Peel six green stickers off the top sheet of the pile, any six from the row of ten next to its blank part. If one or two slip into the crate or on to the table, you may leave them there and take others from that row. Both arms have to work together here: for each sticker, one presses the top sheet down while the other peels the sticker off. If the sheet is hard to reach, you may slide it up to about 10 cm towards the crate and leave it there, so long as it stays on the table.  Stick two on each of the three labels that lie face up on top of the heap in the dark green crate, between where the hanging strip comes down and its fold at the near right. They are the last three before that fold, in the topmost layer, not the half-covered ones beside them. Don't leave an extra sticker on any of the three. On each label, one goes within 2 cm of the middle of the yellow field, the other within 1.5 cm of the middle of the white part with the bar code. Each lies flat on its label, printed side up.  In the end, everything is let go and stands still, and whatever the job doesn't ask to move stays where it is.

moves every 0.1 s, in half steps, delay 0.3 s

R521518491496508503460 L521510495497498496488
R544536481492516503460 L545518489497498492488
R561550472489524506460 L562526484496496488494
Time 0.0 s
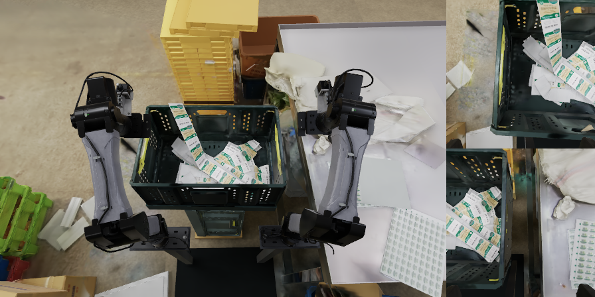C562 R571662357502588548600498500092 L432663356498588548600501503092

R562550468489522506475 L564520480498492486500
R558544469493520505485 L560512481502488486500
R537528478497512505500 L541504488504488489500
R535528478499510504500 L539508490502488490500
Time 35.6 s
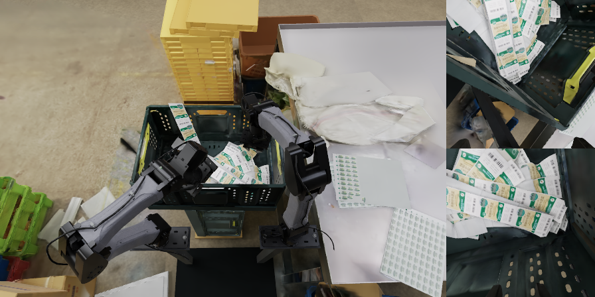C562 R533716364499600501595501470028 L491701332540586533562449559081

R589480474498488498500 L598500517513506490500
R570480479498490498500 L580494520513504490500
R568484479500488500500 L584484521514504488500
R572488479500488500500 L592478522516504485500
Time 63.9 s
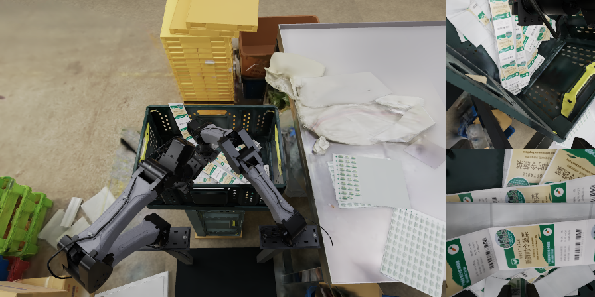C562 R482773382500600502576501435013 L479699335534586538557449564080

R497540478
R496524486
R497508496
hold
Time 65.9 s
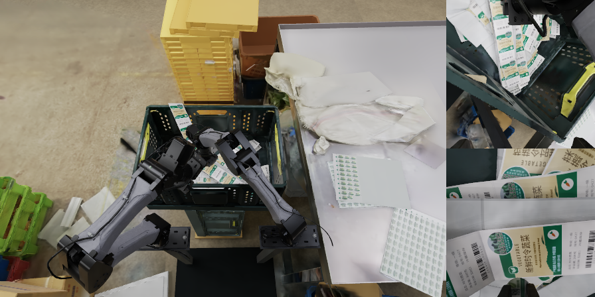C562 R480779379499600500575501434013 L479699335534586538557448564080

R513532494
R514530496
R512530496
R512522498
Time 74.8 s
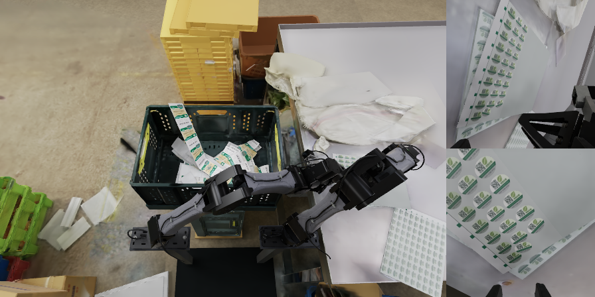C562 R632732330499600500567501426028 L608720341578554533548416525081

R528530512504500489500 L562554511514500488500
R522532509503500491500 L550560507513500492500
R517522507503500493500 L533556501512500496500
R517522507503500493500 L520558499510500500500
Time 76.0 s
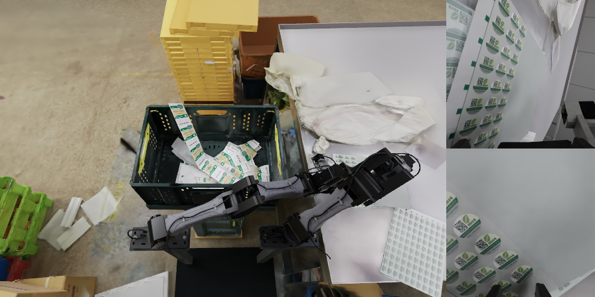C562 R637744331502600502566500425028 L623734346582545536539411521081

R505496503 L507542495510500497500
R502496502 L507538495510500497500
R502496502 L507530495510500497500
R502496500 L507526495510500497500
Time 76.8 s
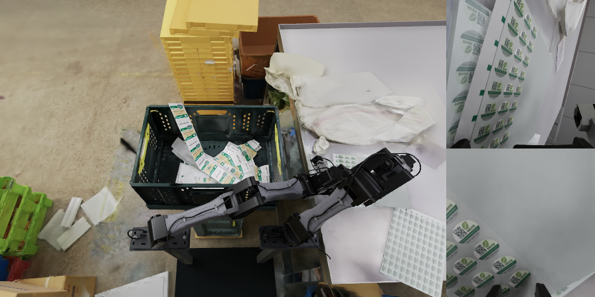C562 R638744331504600503566499425028 L623738346582544536539410521081

R502496500 L501526494
R502496500 L497526494
R500496500 L495526495
R502496500 L493526495497500507500
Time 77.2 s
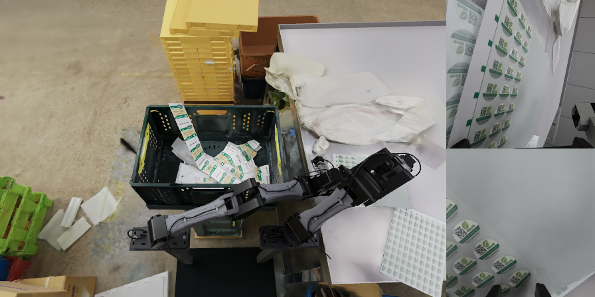C562 R638744331504600503566499425028 L625738346583540538536408517081

R502496500 L493526495497500507500
R500496502 L493526495497500507500
R500496502 L493526495497500507500
R500496500 L493526495497500507500
R500496502 L493524495497500507500
L493524495497500507500
R500496500 L493524495497500507500
L493524495497500507500
L493524497497502507500
L493524497497502507500
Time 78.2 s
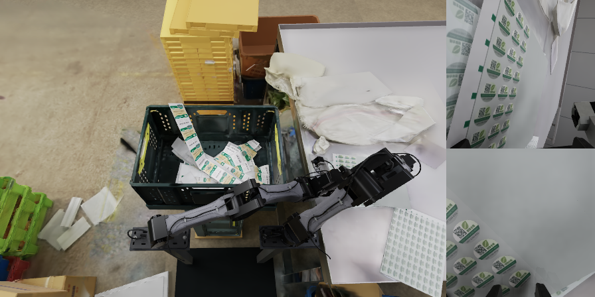C562 R638744331504600503566499425028 L625738345583540539536408517081

L493524495497502507500
L493522497497502507500
L493524497497502507500
L493524497497502507500
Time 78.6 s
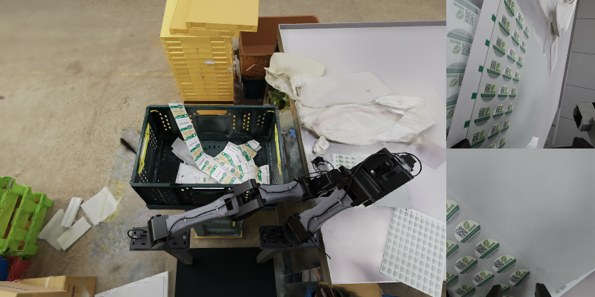C562 R638743331505600503566499425028 L625738345583539539536408516081

L493524497497502507500
R495510497497502505500 L493524497497502507500
R493518495497502507500 L493524497497502507500
R493522493495502507500 L493522497497502507500
R491526491495502509500 L493524497497502507500
R488532490494502511500 L493524497497502507500
R486536490494502511500 L493524497497502507500
R484540488492502513500 L493524497497502507500
R484542488492502513500 L493524497497502507500
R484538490494502511500 L493524497497502507500
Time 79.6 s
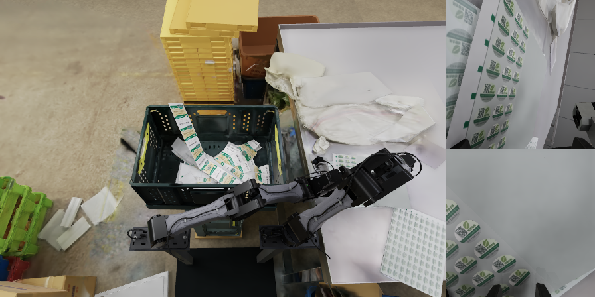C562 R638744331504600503566499425028 L625738345583539539535408516081

R486532490494502511500 L493524497497502507500
R489528492495502509500 L493524497497502509500
R489528492495502509500 L493524497497502509500
R489528492495502509500 L493524497497502509500
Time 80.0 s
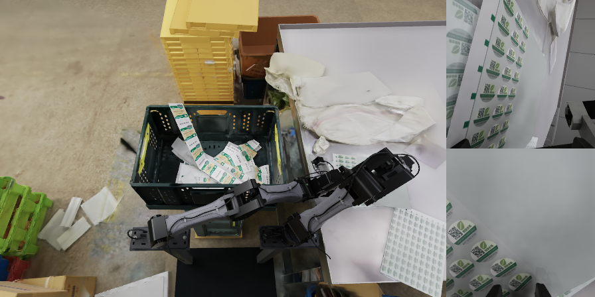C562 R637746331502600502566500425028 L625738345583539539535408516081

R489528492495502509500 L493522497497502507500
R491522493495502507500 L493522497497502507500
R495512495 L493524497495502509500
R497506496 L493524497495502509500
R497506496 L493522497497502509500
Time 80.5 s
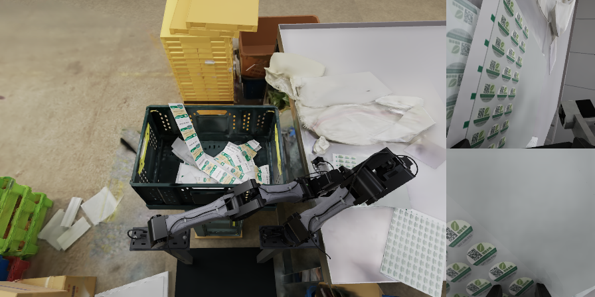C562 R636748330500600501566500425028 L625738345583539539535408516081

R497506496 L493522497497502507500
R497504496 L493522497497502507500
R497504496 L493524497497502509500
R497504496 L493524497495502509500
R497504496 L493524497495502509500
R499504496 L493524497497502509500
R497504496 L493522497497502507500
R497504496 L493522497497502509500
R497504496 L493524497495502509500
R497504496498500502495 L493524497495502509500
R499504496498500502495 L493524497495502509500
R498504498498500502495 L493522497497502507500
R498504500500500502495 L493522497497502507500
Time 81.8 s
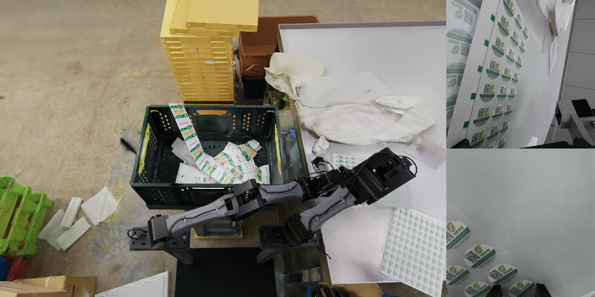C562 R636748330500600500566500425027 L625738345583538539535408516081

R496504501500500502495 L493524497495502509500
R496504501501500504495 L493524497495502509500
R494504503503500504495 L493524497497502509500
R494504503503500504495 L493522497497502509500
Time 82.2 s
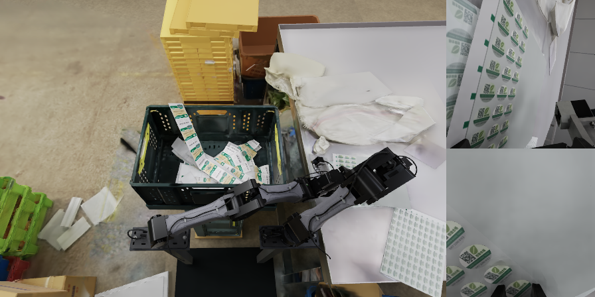C562 R637748330500600499566499425020 L625738345583538539535408516081

R494504503503500504495 L493522497495502509500
R494504503503500504495 L493522497495502509500
R494504503503498504495 L493524497497502509500
R494504503503498504508 L493522497497502507500
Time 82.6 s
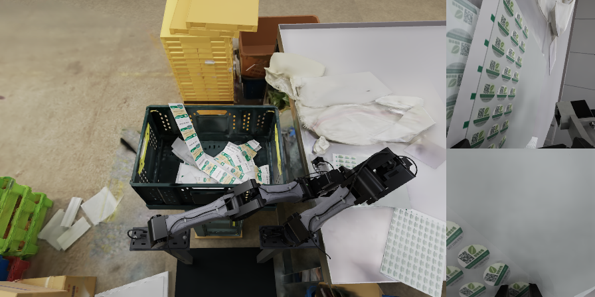C562 R637748329500600499566499425016 L625738345583538539535408516081

R494504503 L493522497497502507500
R494504503 L493524497495502509500
R494504503 L493524497495502509500
R494504503 L493524497495502509500
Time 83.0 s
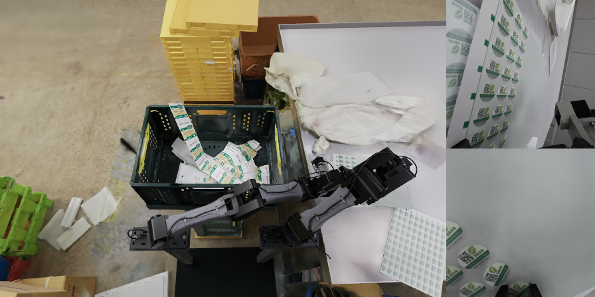C562 R637748329500600499566499425016 L625738345583538539535408516081

R494504503 L493522497497502509500
R494504503 L493522497497502507500
R494504503 L493522497497502509500
R494504503 L493524497495502509500
R494504503 L493524497495502509500
R494504503 L493524497495502509500
R494504503 L493522497497502509500
R494504503 L493522497497502507500
R499492506504498499500 L493522497497502509500
R503480508506498497500 L493522497495502509500
R510468511507498493500 L493524497495502509500
R514456512511498490500 L493524497495502509500
R514452514510498488500 L493522497497502509500
R516448514510498488500 L493522497497502507500
R516450514510498488500 L493522497497502509500
R516450514510498488500 L493524497495502509500
R514450514510498488500 L493524497495502509500
R514450514510498488500 L493524497495502509500
R514450514510498488500 L493522497497502509500
R514456514510498488500 L493522497497502509500
R510470511507498493500 L493522497495502509500
R503486508 L493524497495502509500
R501498504 L493522497495502509500
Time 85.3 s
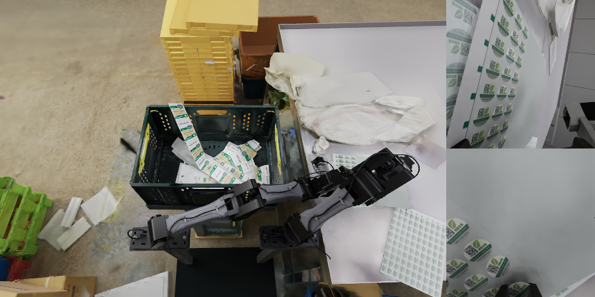C562 R638745330504600500565498424016 L625738345583538539535408516081

R501500504 L493522497497502507500
R501500506 L493520497497502507500
R501500506 L493520497497502507500
R503500506 L493520497497502507500
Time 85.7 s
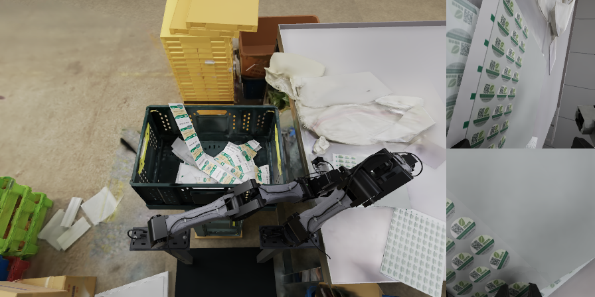C562 R639742330506600502565498424016 L625738345583538539535408516081

R503500504 L493520497497502507500
R503500504 L493520497497502507500
R503500504 L493520497497502507500
R503500504 L493520497497502507500
L493518497497500507500
L493520497497502507500
R502500502 L495518497497502507500
R506488501 L498500498497502505500
R510476498 L500482498498502500500
R512468498 L502452500500500498500
R509466495 L504424499499500496500
R505468491 L504404499501500494500
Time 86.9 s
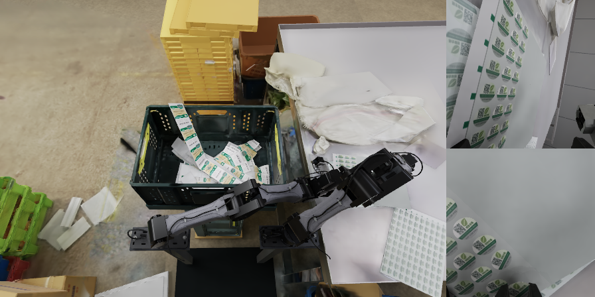C562 R639742331506600502566498425016 L625738345584538539535408516081

R502466490 L502376500501500492500
R504462489 L500346500504500485500
R505468491 L505348503505498481500
R503476493 L513346508506498475500
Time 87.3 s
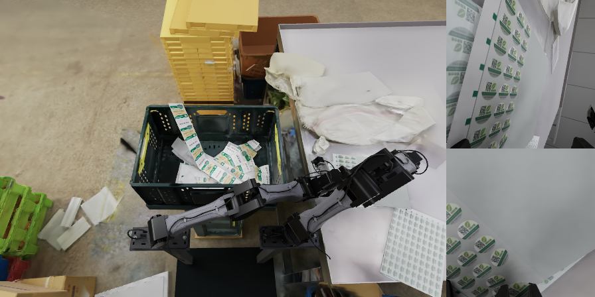C562 R641738331506600503566498425016 L624738345583541538538409517080

R499486494 L520348513510496470500
R497488494 L522348513509496468500
R499488494 L522346513509496468500
R499488496 L522346513509496468500
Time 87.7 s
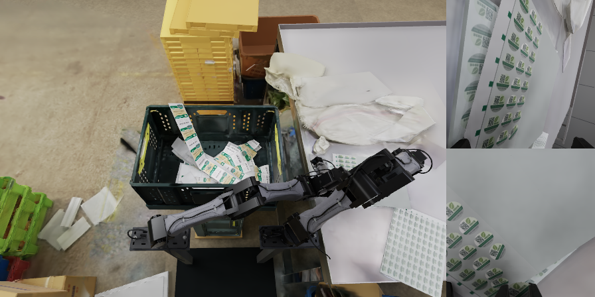C562 R641735331506600502566498425016 L622739344580548536544412519080

R501490496 L522348513509496468500
R502492498 L526350512511496466500
L526358512511496466500
R502494500 L520368511510498470500
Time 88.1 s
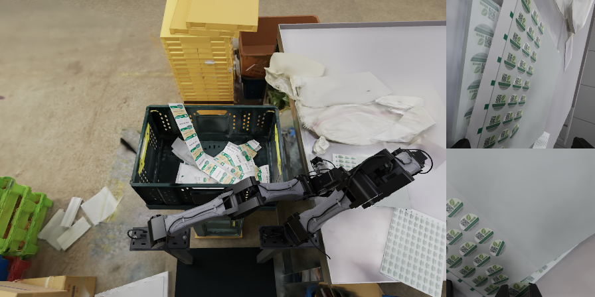C562 R641734330506600502566498425016 L621738343580549536545413519080

R504480499 L505374507508498474500
R506468499 L490386502505498483500
R496456503500496500500 L471408496503498491500
R484450504500492500500 L463424494
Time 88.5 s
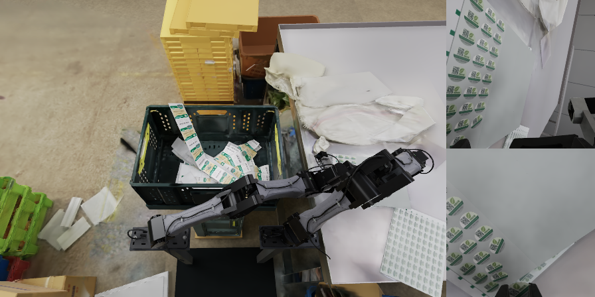C562 R641733330505600502566498425016 L623721344584540537536408517080

R461456512498488502500 L452436489500498498500
R442464519499484504500 L450440488500500500500
R450480520497486505500 L469456493
R441494521497484507500 L462458490498500500500
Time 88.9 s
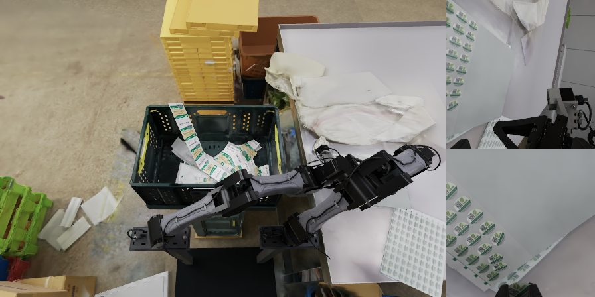C562 R641725330507600503567498426016 L616708342584540537536408517080

R430504519493484509500 L449470486497502505500
R432510517493484509500 L449486484495502509500
R426510517493484509500 L443480483495502509500
R425510516493484507500 L439476483494502511500
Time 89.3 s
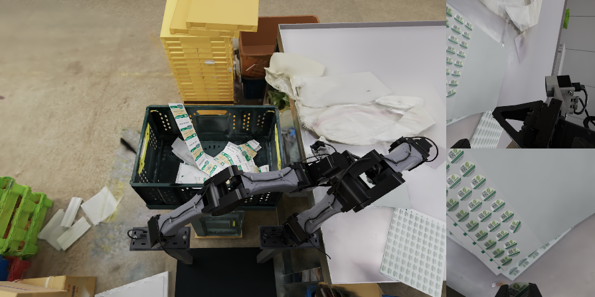C562 R635720334508600505572497431016 L609700340583541537537409518080

R429512513493486507500 L437488483494504513500
R429510515493486507500 L433490484492502515500
R429510515493488507500 L425496487492502515500
R431512513493490507500 L423504488491500518500
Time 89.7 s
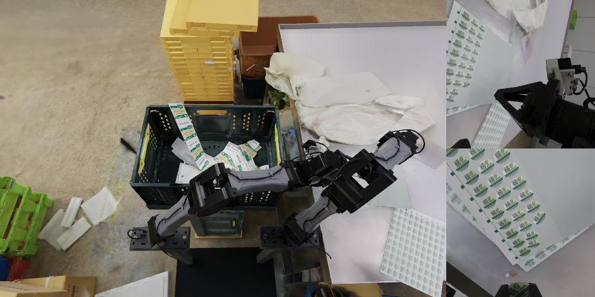C562 R627718338507600505578498438016 L600694338581545537541411519080

R429510511493490507500 L418510492491498518500
R429510511491490507500 L415512499490496516500
R429510511491490507500 L412520504490494516500
R429512509491490507500 L410520508490492516500
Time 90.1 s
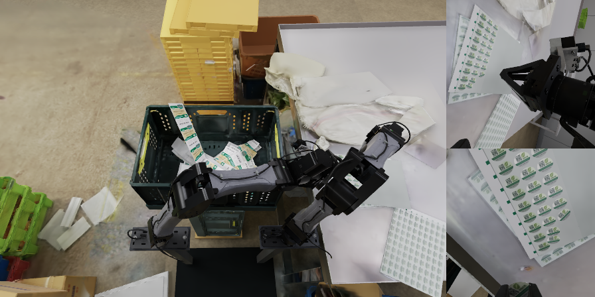C562 R617716342506600505584498446016 L587688334579551534546414522080

R430512507491490505500 L412520509492490513500
R430512507491492505500 L410520510492490511500
R449514500491496505500 L439522509493492509500
R451516499491496505500 L437524514493490509500
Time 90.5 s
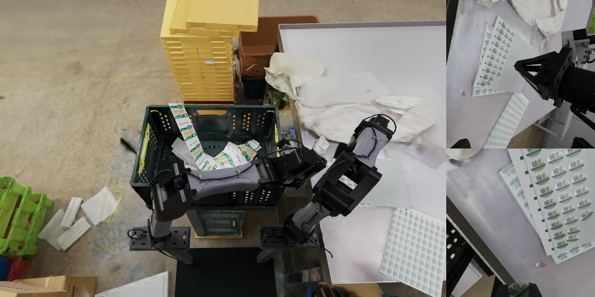C562 R608714347504600505588498453016 L572688333574557535551418526080

R449516500491496505500 L433526512493490509500
R438512505491492505500 L413532513492488511500
R446512502490494503500 L431524513493488509500
R449512500490494503500 L433520514493488507500
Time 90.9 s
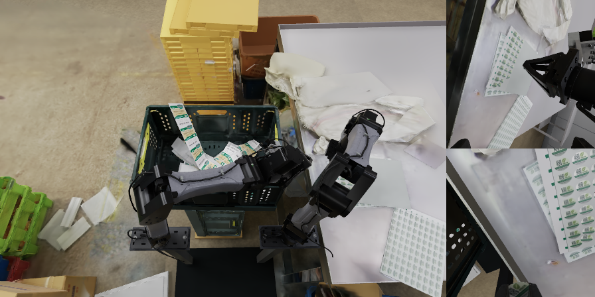C562 R602713349504600505591499458016 L561688334571560537552420530080

R449512500490494503500 L429526511493488509500
R442508505490492503500 L411532514492486513500
R452508503492494503500 L429528513494488511500
R452506503492496503500 L431524513494488511500
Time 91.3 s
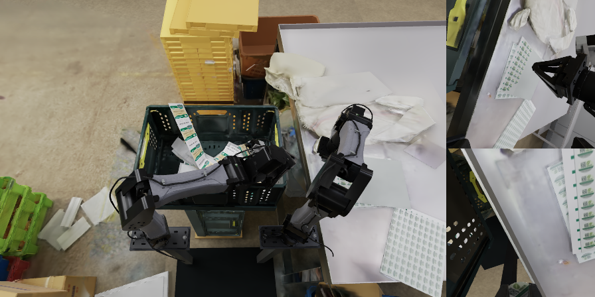C562 R595712352503600504593499464016 L551687335569561539551421535080

R449504508494496501500 L425532512494488513500
R439500511494494501500 L411536512492486515500
R449500510496496501500 L427532511492488513500
R455498509496498501500 L433528510492488511500
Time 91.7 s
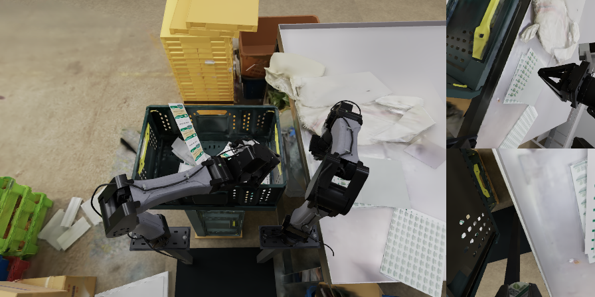C562 R588712354501600502595500469016 L539687336565564541550423539080

R453498511496498501500 L432532508492490513500
R443496513498496500500 L422538508490488514500
R439498513496496501500 L420534506490488514500
R431500511 L418538505488490516500
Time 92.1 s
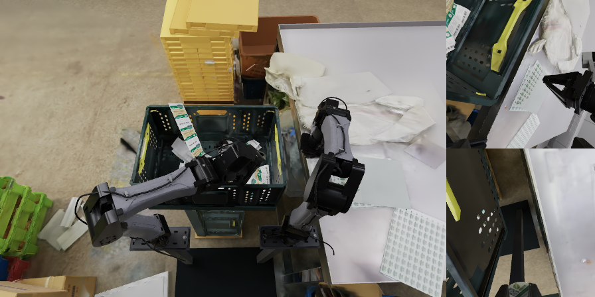C562 R579712356500600501597500475016 L526688337560566545550425544080

R423500512496500501500 L413542501487490518500
R415504511496500501500 L409548500487490520500
R438506505 L433544496489496520500
R436508506496506501500 L438544491487498520500
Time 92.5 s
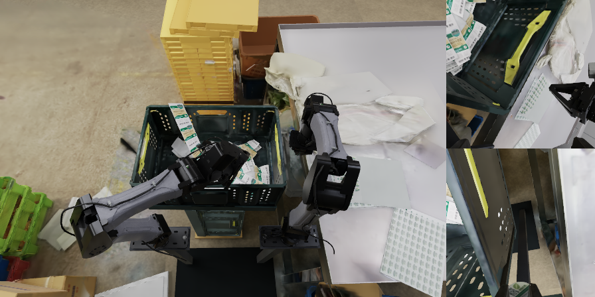C562 R570710358500600501598500480016 L514689339555568548547427549080

R430510505494506499500 L440546491487500522500
R414510507494504499500 L428548491485498523500
R434512506494504499500 L446542490487502520500
R438524505491508497500 L454538489487504518500
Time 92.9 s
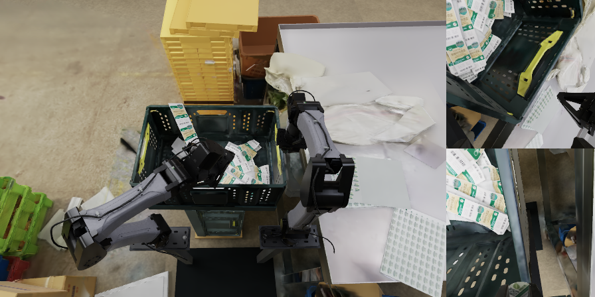C562 R558709360500600502599501483016 L503691339549572549547431555080

R432534506491508497500 L458538488487506518500
R416538509491506497500 L451538487487504518500
R437534510493506497500 L464536487488504516500
R442544517495510497500 L470534486488506516500
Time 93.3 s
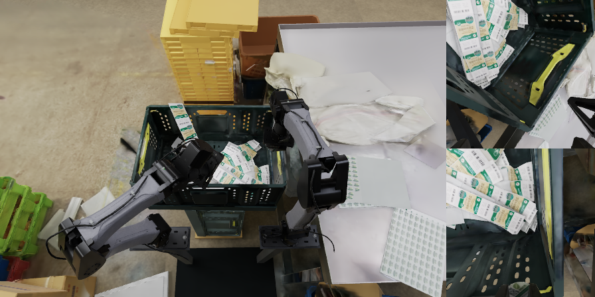C562 R547708361499600503599502485016 L494693339544576547549435559080

R441556521497514496500 L472532488488506514500
R427568527497514496500 L466532491488504514500
R441558523500510498500 L474528492490506512500
R447564526502514498500 L478528489490506512500
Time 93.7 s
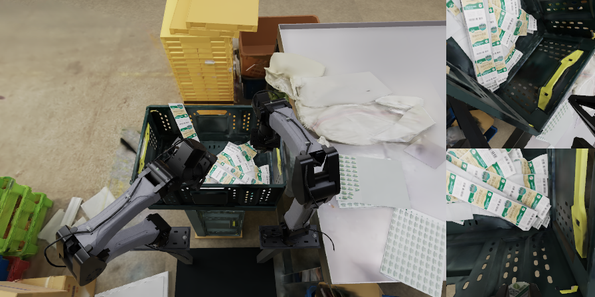C562 R536711361499600500599501485016 L488695338541579546550439561080

R450572528504516499500 L480528489490508512500
R444590529502518498500 L478528489490506512500
R452580519500514498500 L485526492490506512500
R456586517500516498500 L487526492489506510500
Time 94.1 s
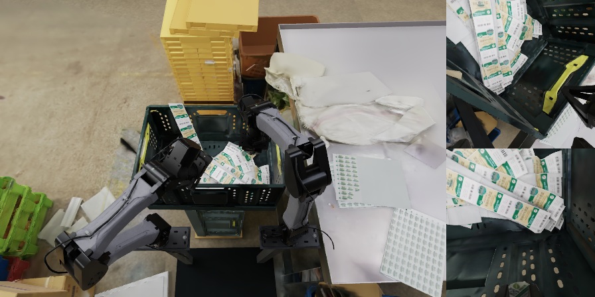C562 R528717362499600499598501482016 L484695337538581545551441562080

R456590517500516498500 L489526492489506510500
R448606514497516496500 L487524492489506510500
R458592506497514494500 L489524494491506509500
R459590508499514496500 L491522493491506507500
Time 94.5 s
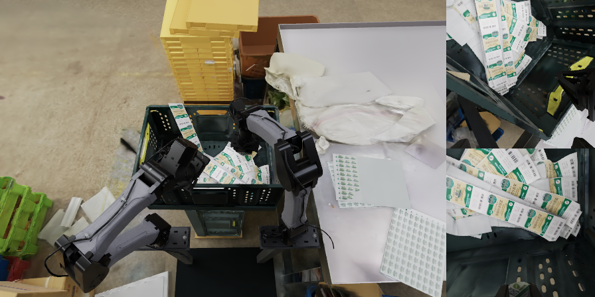C562 R520726366498600501597502476016 L482696337537582544552443563080

R455588513502516498500 L493520493491506507500
R450602514500516498500 L491522493491506507500
R459588510497514496500 L493522495491506507500
R456584515500514498500 L493520495493506507500
